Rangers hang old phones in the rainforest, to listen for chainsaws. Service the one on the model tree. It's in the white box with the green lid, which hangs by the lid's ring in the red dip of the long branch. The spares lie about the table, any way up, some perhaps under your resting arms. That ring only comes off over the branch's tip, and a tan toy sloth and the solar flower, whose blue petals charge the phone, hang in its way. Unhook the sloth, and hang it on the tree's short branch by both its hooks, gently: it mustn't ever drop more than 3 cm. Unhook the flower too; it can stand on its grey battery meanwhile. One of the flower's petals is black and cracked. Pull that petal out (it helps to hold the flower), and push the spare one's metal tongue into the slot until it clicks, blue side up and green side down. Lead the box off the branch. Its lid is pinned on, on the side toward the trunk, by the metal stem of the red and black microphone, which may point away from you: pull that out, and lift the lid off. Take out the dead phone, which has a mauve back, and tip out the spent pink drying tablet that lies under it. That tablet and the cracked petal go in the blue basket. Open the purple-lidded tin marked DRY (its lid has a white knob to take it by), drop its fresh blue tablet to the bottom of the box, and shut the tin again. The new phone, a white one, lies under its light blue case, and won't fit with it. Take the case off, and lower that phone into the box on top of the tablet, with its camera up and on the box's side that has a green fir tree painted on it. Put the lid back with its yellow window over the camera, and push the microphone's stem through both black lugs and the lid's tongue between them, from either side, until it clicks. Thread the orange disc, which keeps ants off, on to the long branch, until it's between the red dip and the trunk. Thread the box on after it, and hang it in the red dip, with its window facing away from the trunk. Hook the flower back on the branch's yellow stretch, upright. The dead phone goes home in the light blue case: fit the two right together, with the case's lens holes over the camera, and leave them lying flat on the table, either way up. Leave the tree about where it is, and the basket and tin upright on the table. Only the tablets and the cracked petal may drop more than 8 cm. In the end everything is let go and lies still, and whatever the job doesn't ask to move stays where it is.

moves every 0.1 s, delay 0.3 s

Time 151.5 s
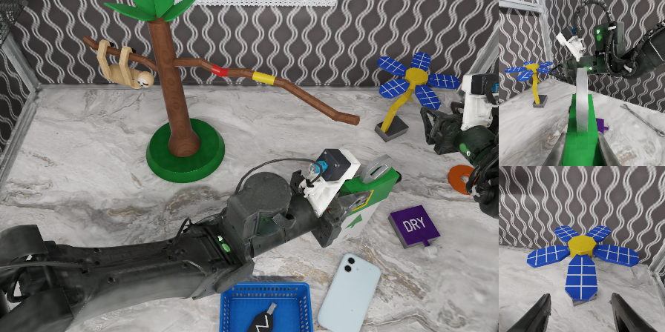C555 R590629376479523595598501521059 L541618325589508545546497411027

R465520467486475496500 L463504503503532499490
R463519467486473496500 L463511502503534500490
R464516468487473496500 L466518501502536501490
R473510476491480497500 L480516493501529501490
R472509474491479498500 L486517488500524501490
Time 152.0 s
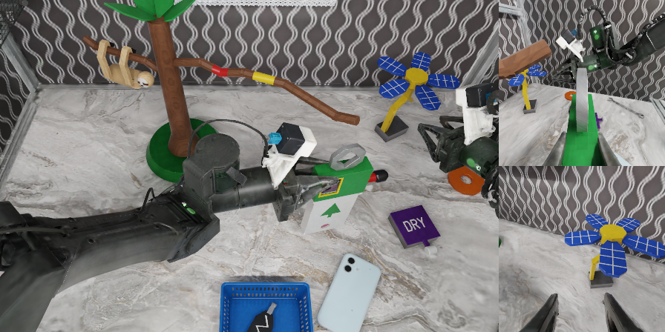C555 R582631366461533586591499542045 L529617331597504522522496403027

R469510471490477498500 L490519485500520501490
R464509469489474497500 L494522487500516501490
R462512466488473497500 L495527490499511502490
R459517463486472498500 L495530495497506503490
R458522461484471499500 L495530496497504503490
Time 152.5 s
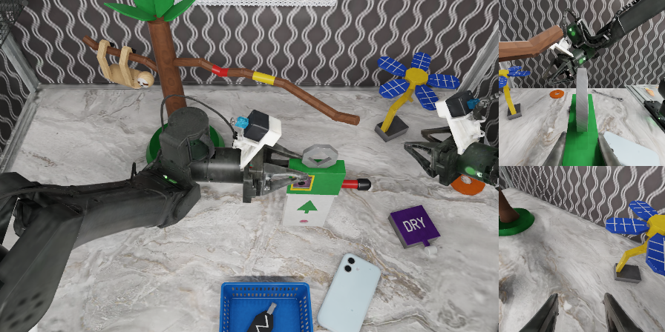C555 R574633359444543571578499562045 L522620334600502496496498400027

R459525459482471499500 L496526496496503503490
R460524458481471499500 L495523496496502504490
R460521456481472499500 L495520496495501504490
R462518456482473500500 L495519496495501504490
R470515461484479501500 L495520496494501505490
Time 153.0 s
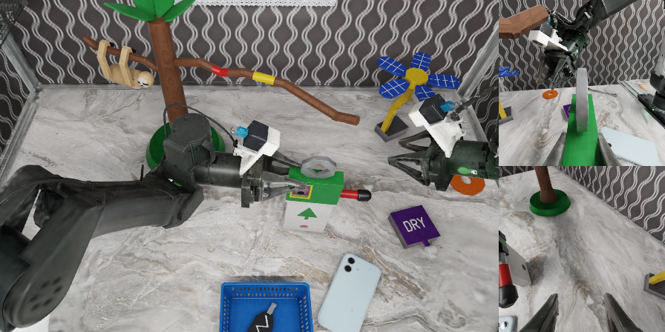C555 R563634352430554547556500583045 L522625333599501490490501401027

R475514464484482501500 L495520496494501505490
R478513466485484501500 L495520495495501505490
R479512469485485500500 L496518496495501504490
R480513471486487500500 L497513497497501503490
R486511475487490500500 L499506498
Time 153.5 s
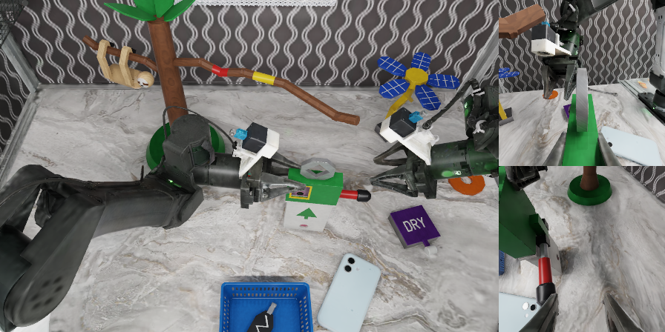C555 R553637344423560522532507594045 L522625332599501489489502401027

R488511476487492500500 L500506498
R489511478487492499500 L500506499
R488511478487492499500 L500506499499500502490
R488511477487491499500 L499505498
R488511476487492499500 L500505498
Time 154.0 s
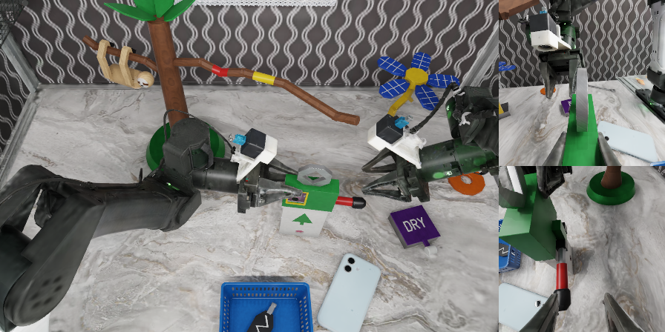C555 R549638340422562510521510597045 L521628332599503489488501401027

R491510478488493499500 L500504498
R493510480488495499500 L500504498
R495509482489497500500 L500504498
R495509483489497500500 L500504498
R495509483489498500500 L499504498
